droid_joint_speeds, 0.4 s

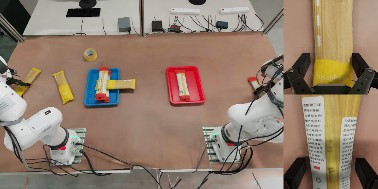R joints -30 22 -17 -136 16 157 -67, 323 -905 11, 0 0 -100, 13 -99 0, 82. L joints 42 38 8 -109 -48 145 109, 469 976 14, 35 -13 -93, -36 -93 -1, 82. Camera -184 5 1073, 44 1 -90, -2 -100 -2

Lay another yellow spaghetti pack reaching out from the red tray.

[0.01, -0.01, 0.00, -0.01, -0.01, 0.00, 0.00, 0.00, 0.00, 0.00, 0.00, 0.00, 0.00, 0.00, 0.00, 0.00]
